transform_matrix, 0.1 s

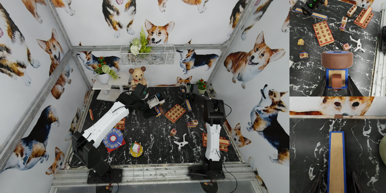R 618 -329 25, 71 2 -70, 3 -100 0, 52. L 275 -1 274, 18 -65 -74, -95 -30 4, 31. Camera -130 71 884, 65 -2 -76, -3 -100 0
right matrix: 0.704 0.030 0.710 0.618 0.022 -1.000 0.019 -0.329 0.710 0.002 -0.704 0.025; gripper: 0.052
left matrix: 0.251 -0.952 0.175 0.275 -0.699 -0.303 -0.648 -0.001 0.670 0.040 -0.742 0.274; gripper: 0.031

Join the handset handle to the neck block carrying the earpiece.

right matrix: 0.708 0.021 0.706 0.624 0.009 -1.000 0.021 -0.328 0.707 -0.008 -0.708 0.017; gripper: 0.051
left matrix: 0.251 -0.952 0.176 0.276 -0.698 -0.304 -0.648 -0.001 0.670 0.040 -0.741 0.274; gripper: 0.000
